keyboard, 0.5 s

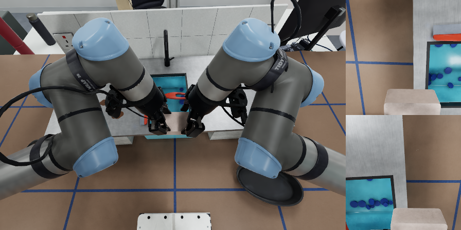R 31 457 231, -34 94 0, 0 0 -100, 80. L -21 456 229, 34 94 -1, 0 1 100, 58. Camera 700, -1 87 49, 100 1 0

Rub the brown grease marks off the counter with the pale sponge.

R> d10 r27 L> d1 r1 w1 x40
